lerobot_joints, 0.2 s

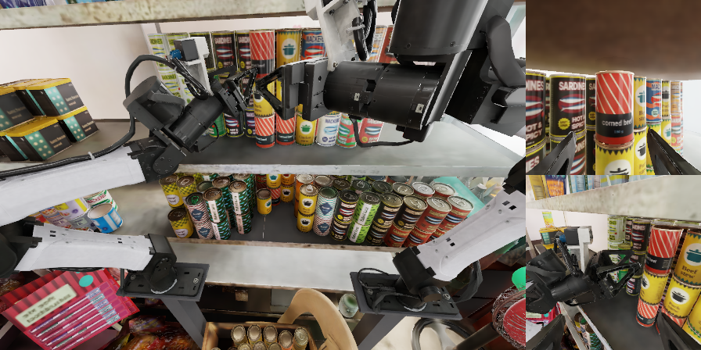R joints 97 64 84 -23 50 2, 91 2 499, 68 74 -3, 74 -68 1, 84. L joints -47 51 45 33 -4 2, 224 90 488, 65 -59 48, -67 -74 0, 64. Camera -245 5 570, 79 8 -60, 8 -100 -4
{"right_j1.pos": 96.9, "right_j2.pos": 64.4, "right_j3.pos": 84.3, "right_j4.pos": -23.3, "right_j5.pos": 49.6, "right_j6.pos": 1.7, "right_grip.pos": 91, "left_j1.pos": -47.2, "left_j2.pos": 50.7, "left_j3.pos": 45.4, "left_j4.pos": 33.1, "left_j5.pos": -3.9, "left_j6.pos": 2.4, "left_grip.pos": 70}

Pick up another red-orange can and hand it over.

{"right_j1.pos": 96.9, "right_j2.pos": 64.4, "right_j3.pos": 84.3, "right_j4.pos": -23.3, "right_j5.pos": 49.6, "right_j6.pos": 1.7, "right_grip.pos": 91, "left_j1.pos": -46.9, "left_j2.pos": 56.7, "left_j3.pos": 49.1, "left_j4.pos": 34.3, "left_j5.pos": -3.7, "left_j6.pos": 2.2, "left_grip.pos": 71}
